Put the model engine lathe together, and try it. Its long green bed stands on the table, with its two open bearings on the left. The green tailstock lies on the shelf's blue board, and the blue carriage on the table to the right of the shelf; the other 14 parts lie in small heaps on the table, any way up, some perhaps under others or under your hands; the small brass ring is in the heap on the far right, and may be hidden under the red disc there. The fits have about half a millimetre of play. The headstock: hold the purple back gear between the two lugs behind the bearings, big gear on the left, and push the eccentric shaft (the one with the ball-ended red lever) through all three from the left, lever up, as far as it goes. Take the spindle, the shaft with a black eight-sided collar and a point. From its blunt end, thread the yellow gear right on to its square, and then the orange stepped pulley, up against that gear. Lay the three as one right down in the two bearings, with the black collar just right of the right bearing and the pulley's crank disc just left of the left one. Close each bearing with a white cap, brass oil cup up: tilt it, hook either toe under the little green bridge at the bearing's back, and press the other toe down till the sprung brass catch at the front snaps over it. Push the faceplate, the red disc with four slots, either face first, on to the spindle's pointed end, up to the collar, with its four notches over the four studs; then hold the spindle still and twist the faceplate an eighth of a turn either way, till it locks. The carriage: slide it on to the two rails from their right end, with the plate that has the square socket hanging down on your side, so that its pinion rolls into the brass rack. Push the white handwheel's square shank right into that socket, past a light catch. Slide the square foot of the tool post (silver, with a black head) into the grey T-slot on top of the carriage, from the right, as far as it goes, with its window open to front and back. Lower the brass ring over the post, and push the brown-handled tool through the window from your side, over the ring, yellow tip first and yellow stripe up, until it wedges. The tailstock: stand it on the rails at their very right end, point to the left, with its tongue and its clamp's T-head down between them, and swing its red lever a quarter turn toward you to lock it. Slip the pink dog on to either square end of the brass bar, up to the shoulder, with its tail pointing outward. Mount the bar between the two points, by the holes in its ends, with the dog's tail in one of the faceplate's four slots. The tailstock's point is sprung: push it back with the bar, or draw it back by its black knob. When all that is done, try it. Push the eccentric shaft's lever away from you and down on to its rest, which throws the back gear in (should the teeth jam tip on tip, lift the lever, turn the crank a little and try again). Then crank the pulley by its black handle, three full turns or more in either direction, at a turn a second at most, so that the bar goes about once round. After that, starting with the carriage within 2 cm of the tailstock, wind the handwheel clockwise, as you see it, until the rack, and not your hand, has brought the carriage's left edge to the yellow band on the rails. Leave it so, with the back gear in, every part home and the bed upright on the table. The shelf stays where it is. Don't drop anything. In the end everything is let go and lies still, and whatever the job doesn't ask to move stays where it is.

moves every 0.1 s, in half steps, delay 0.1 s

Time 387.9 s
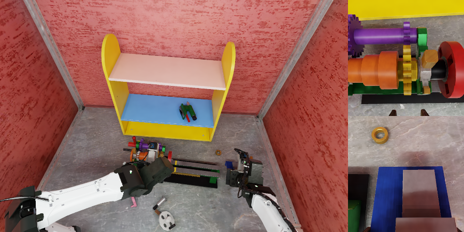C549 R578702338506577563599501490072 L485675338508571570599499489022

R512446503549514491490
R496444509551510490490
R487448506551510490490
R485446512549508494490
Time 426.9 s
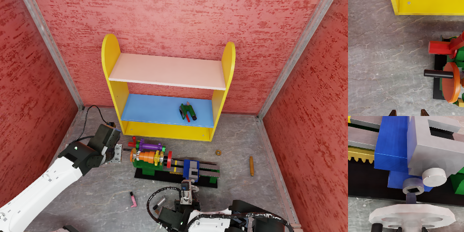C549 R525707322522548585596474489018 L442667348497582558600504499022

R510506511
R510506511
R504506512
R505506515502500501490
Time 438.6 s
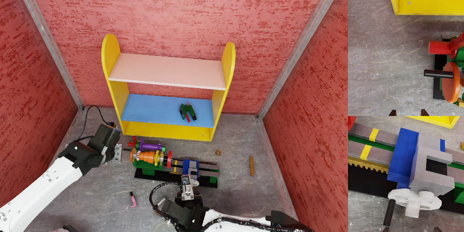C549 R521692321505557582598480508040 L442667348497582558600504499022

R505416577491498496500
R515448588490504494500
R515474581488504492500
R514494575485504493500
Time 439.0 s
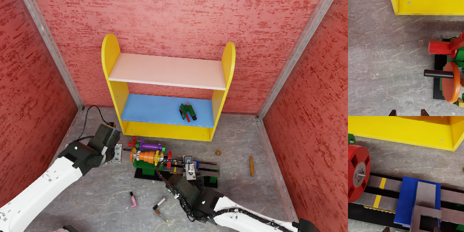C549 R520679335502558581599489505040 L442667348497582558600504499022

R510500551488502492500
R507494556491502496500
R509492563491502499500
R512490581491504503500
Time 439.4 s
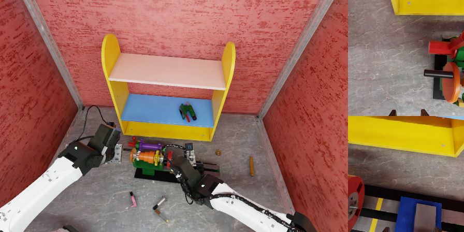C549 R520677345501562578600493505040 L442667348497582558600504499022

R512496560493504500500
R505496558494498501500
R505494563493494503500
R508488581494494506500
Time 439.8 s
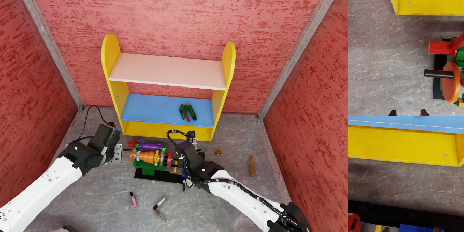C549 R521675356497564577600499504040 L442667348497582558600504499022

R511490564
R507490559498492503500
R509490563498488503500
R511484579501484506500
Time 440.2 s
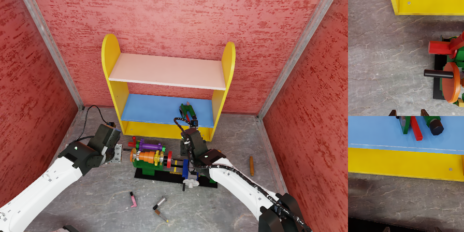C549 R522672367491563577600505507040 L442667348497582558600504499022

R514490564501490503500
R517494559499486502500
R522498562496484502500
R527498569496482502500
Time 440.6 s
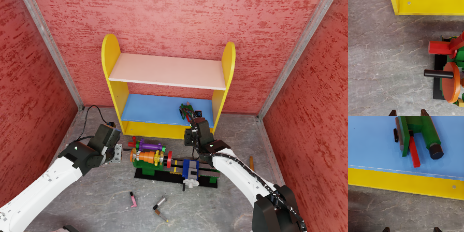C549 R525669378483561577599510514040 L442667348497582558600504499022

R527504551497488501500
R519504536497494498500
R517504530498498496500
R521500535498502496500
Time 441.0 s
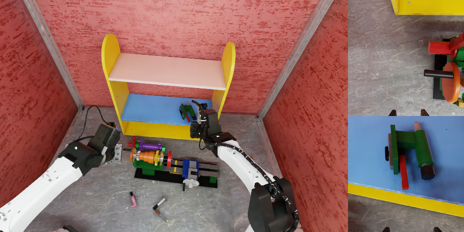C549 R529667386478560577598513517040 L442667348497582558600504499022

R527504532498506496500
R530508527496508495500
R525510521496508495500
R521508518496506495500
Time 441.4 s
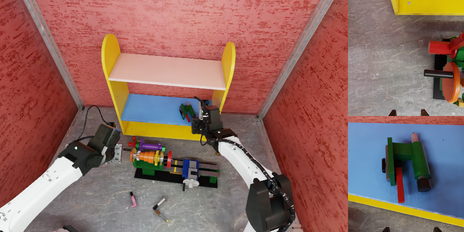C549 R531666389479559578598513516040 L442667348497582558600504499022

R521510518496506495500
R523510520496506495500
R523512520496506495500
R521512516496506495500
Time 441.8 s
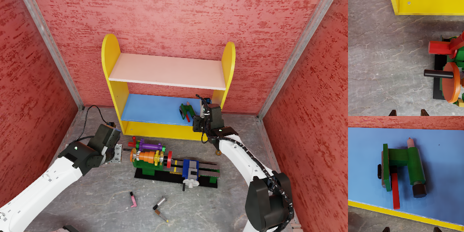C549 R533665392480558579598513515040 L442667348497582558600504499022

R516512512494506494500
R512512508494504494500
R512512508494504494500
R512516503493504496500
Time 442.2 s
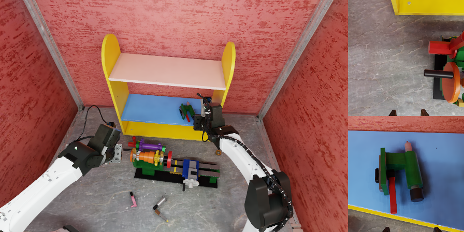C549 R534664393480557580598513515040 L442667348497582558600504499022

R512518503493504496500
R511518502493504496500
R510516499493504496500
R508510498495504497500
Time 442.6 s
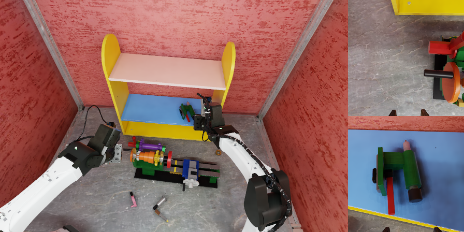C549 R534666393481559578598513514040 L442667348497582558600504499022

R507504497
R506500499
hold
hold
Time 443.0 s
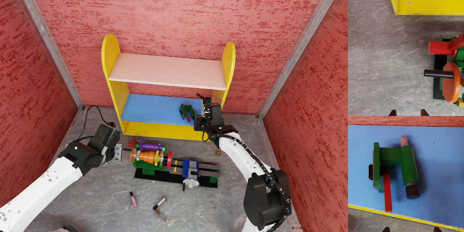C549 R535667393482560578598512513040 L442667348497582558600504499022

hold
hold
hold
R495516526
R490532548
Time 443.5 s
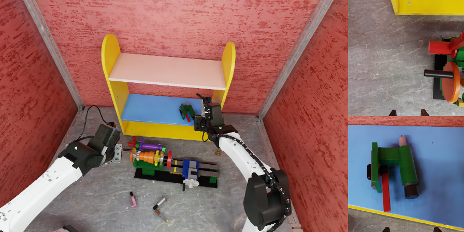C549 R535667393483560578598512513040 L442667348497582558600504499022

R491534544
R490540548
R490528548504500500500
R488514552509500501500
